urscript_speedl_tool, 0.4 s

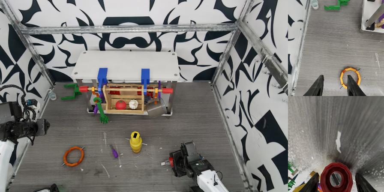R 137 860 286, -32 86 39, 21 47 -86, 62. L -449 661 376, -6 82 58, 100 0 10, 40. Camera 889, 0 77 63, 100 1 0

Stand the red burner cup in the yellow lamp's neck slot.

speedl(in_tool([0.005, -0.007, -0.048, -0.46, 0.01, 0.24]), a=5) # right
rq_move(73) # right
speedl(in_tool([0.000, 0.000, 0.000, 0.00, 0.00, 0.00]), a=5) # left
rq_move(146) # left
